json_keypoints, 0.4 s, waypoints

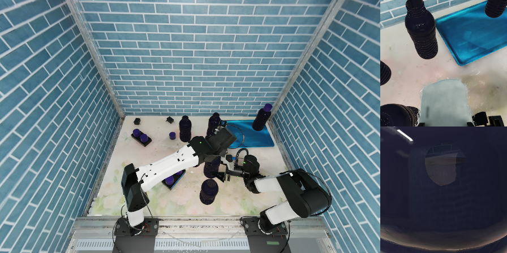R 253 -73 121, 27 95 -16, 96 -28 -5, 74. L 303 -72 276, 70 -29 -65, -39 -92 -1, 34. Camera -115 70 882, 65 -2 -76, -1 -100 2
{"right": {"points": [220.4, -186.6, 139.9, 207.8, -59.4, 123.1, 298.0, -85.9, 118.5]}, "left": {"points": [219.2, -37.5, 354.5, 292.9, -96.9, 276.0, 313.8, -47.1, 276.4]}}

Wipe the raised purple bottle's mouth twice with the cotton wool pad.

{"right": {"points": [223.2, -185.9, 145.6, 229.9, -64.0, 130.2, 282.4, -79.3, 129.3]}, "left": {"points": [208.7, -32.2, 358.3, 291.5, -76.7, 283.0, 299.1, -58.2, 283.0]}}
